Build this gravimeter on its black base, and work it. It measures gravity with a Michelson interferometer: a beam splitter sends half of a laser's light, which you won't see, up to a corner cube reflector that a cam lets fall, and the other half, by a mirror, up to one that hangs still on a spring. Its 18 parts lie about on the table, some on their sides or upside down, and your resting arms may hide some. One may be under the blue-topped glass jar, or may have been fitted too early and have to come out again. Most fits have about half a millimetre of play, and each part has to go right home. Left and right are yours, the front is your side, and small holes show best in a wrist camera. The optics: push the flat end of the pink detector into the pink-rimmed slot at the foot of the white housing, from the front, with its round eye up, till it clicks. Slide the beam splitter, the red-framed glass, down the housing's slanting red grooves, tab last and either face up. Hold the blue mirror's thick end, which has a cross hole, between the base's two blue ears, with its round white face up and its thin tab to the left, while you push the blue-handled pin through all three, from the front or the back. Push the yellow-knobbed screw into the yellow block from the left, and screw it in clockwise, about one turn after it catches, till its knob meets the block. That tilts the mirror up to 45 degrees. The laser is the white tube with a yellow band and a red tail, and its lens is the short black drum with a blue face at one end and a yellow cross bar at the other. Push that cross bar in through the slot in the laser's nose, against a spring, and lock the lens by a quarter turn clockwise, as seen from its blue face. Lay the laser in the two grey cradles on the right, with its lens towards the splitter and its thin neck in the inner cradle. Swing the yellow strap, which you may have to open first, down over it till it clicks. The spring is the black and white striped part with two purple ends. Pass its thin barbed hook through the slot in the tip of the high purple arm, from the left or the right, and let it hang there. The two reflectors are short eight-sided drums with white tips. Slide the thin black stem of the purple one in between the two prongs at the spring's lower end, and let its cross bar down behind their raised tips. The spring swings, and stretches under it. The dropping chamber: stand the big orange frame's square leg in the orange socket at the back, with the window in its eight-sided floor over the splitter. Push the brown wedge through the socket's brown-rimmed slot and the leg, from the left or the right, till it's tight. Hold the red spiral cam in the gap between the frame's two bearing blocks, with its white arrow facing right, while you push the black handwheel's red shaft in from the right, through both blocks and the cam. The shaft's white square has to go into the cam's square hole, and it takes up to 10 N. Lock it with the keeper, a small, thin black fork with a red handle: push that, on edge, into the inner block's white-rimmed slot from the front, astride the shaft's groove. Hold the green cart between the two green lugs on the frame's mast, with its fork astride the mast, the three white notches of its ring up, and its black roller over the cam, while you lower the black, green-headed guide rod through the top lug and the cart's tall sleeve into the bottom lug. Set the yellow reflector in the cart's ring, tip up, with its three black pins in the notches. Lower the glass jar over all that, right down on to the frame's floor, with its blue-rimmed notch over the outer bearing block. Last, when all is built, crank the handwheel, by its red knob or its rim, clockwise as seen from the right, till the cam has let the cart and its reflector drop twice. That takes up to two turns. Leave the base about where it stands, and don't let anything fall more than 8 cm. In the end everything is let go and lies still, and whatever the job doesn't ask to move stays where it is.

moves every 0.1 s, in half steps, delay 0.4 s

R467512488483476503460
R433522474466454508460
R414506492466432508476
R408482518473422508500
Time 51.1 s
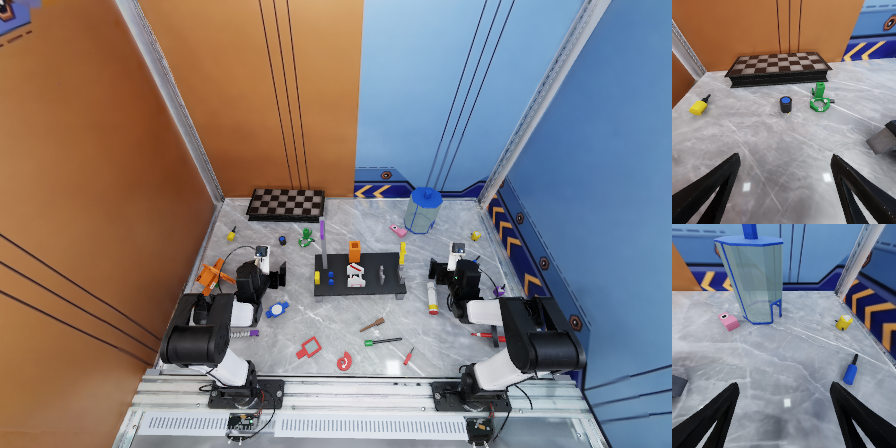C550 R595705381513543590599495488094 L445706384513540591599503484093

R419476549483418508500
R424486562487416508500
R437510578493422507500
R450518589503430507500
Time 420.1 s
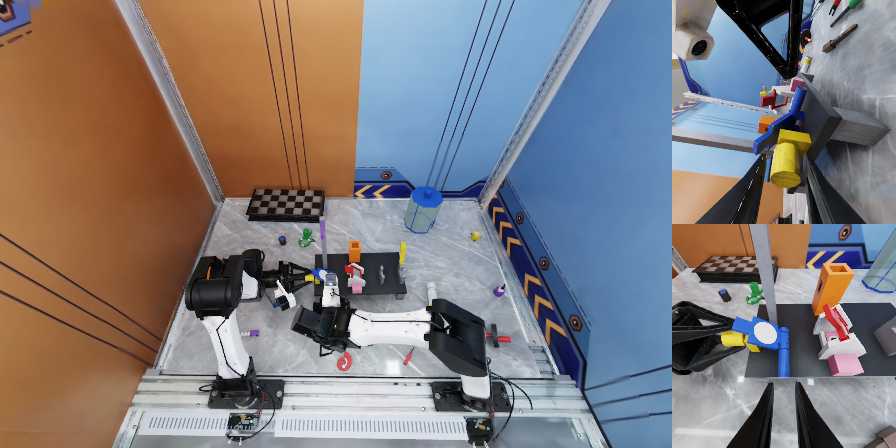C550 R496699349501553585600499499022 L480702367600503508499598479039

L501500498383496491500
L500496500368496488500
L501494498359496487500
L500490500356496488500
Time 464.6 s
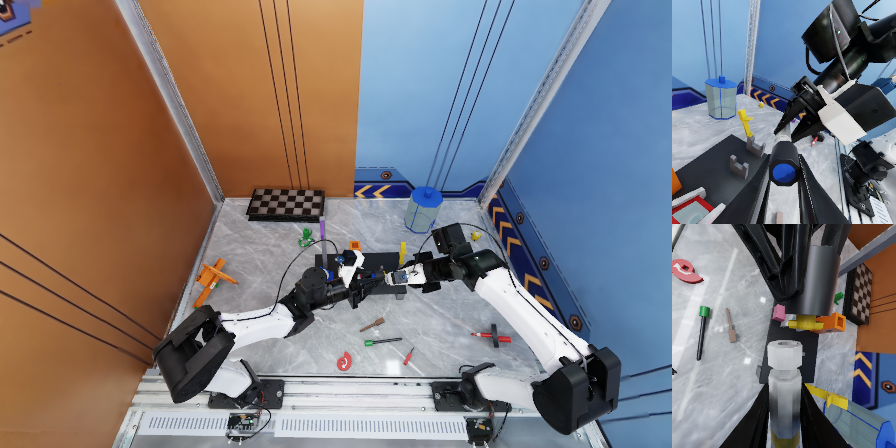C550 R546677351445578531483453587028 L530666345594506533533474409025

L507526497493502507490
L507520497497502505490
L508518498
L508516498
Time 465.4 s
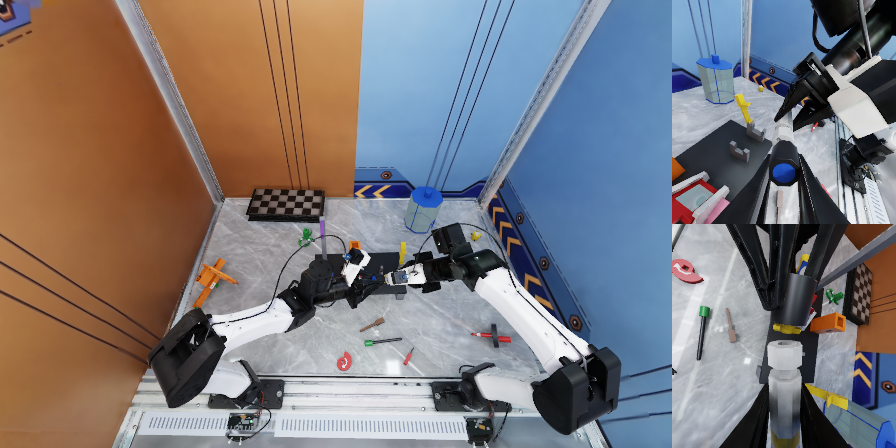C550 R546677351445578531483453587028 L530671344593521529534472410025

L506502502
L512502503500502500490
L514500505
L513496502
L509492497
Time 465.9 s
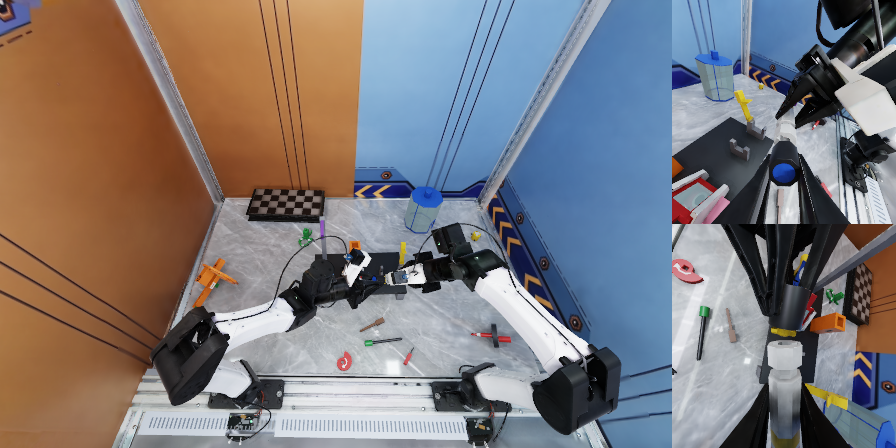C550 R546677351445578531483453587028 L530673345593522529534472410026

L511488495
L513484495
L513482495
L508486503
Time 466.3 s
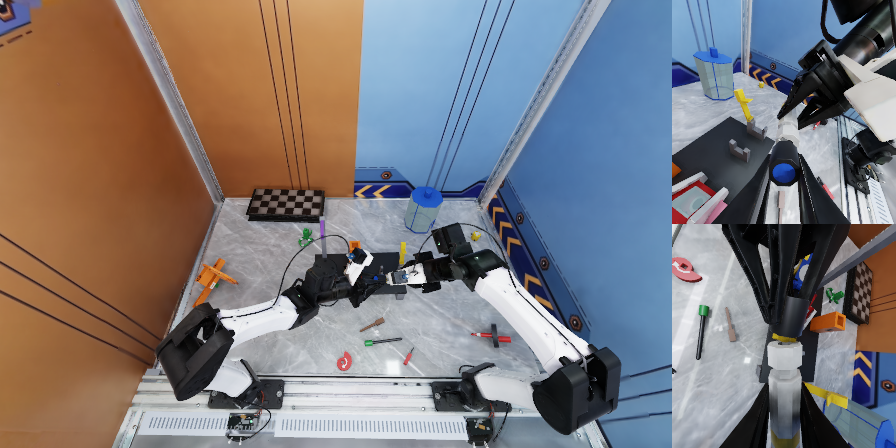C550 R547677351445578531483453587028 L531674346593523528534471411026

L504484508
L506482509503500492490
L503482509503500488490
L507482504505500482490
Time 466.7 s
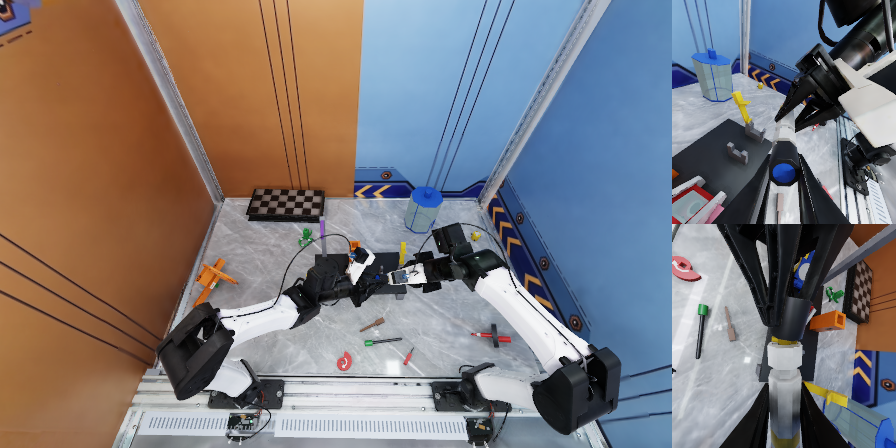C550 R547677351446578532484453587028 L532673346593523528534472410026

L507484500507500476490
R495500497 L506484499507498471490
R493500496 L503484499508498470490
R493500496 L501486503508494470490
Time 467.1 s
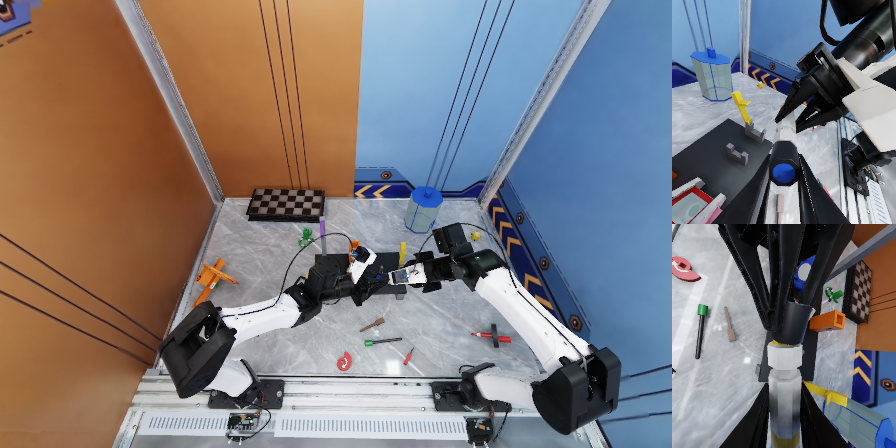C550 R547677351446578532484453587028 L533673346593523528534471410026

R493500496 L501486503507494471490
R493500496 L499486502508492474490
R493498496 L500488500506490477490
R493498496 L500490500505488482490
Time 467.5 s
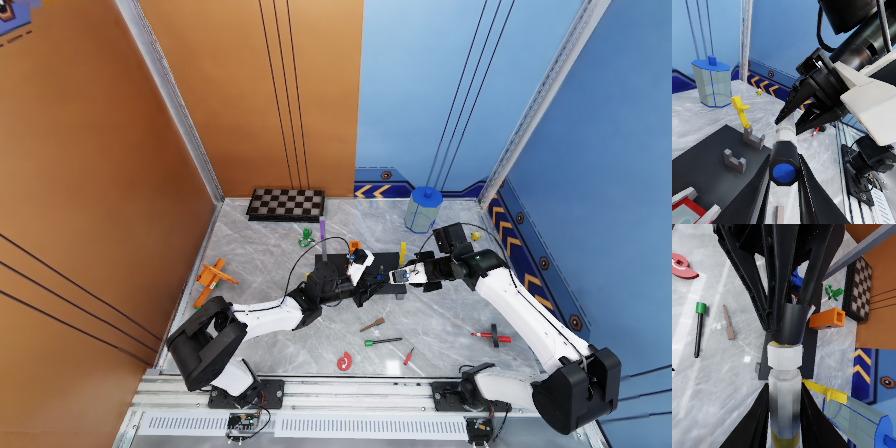C550 R548677351446578532484453587028 L534674347595514529532471410026

R494500494 L501492498503488485490
R494500494 L504496498503490488490
R494500494 L506500494501494491490
R494500494 L506498494500496493490
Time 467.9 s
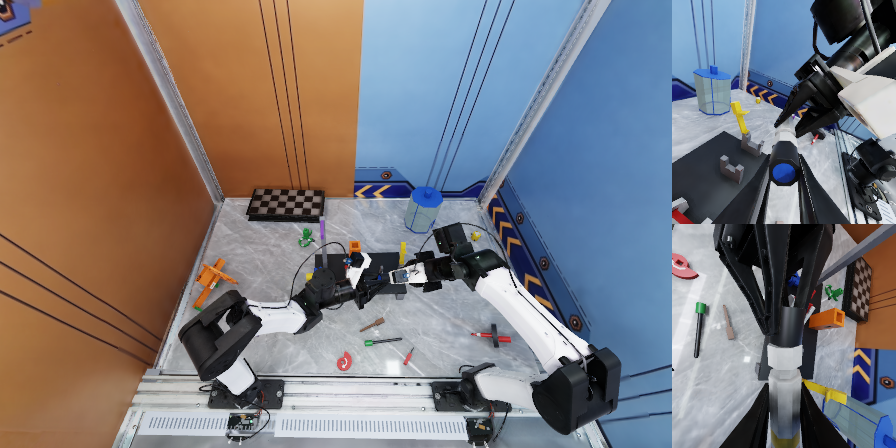C550 R548677352446578532484453587028 L535674347595505531531471409026

R492498494 L504496493499498494490
R490498493 L503496492
R490498493 L503496492
R491498492 L503496492
